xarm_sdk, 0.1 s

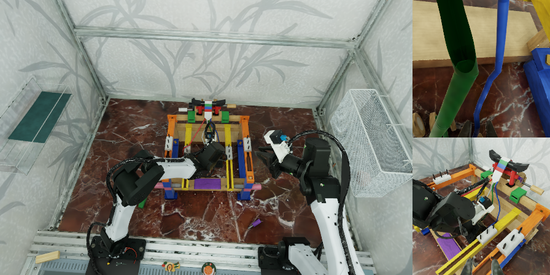R 266 -176 297, 59 72 -37, 78 -63 0, 16. L 399 -39 42, 71 -26 -66, -12 -96 25, 12. Camera -155 -23 967, 57 3 -82, 6 -100 0
right.set_servo_cartesian([265.6, -175.8, 296.5, -180.0, -68.3, 50.8])
right.set_gripper_position(148)
left.set_servo_cartesian([398.6, -38.6, 41.6, 158.9, -45.2, 8.1])
left.set_gripper_position(115)

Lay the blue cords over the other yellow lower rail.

right.set_servo_cartesian([265.6, -175.8, 296.5, -179.6, -68.3, 50.5])
right.set_gripper_position(146)
left.set_servo_cartesian([400.5, -35.2, 34.7, 160.9, -45.2, 6.6])
left.set_gripper_position(37)
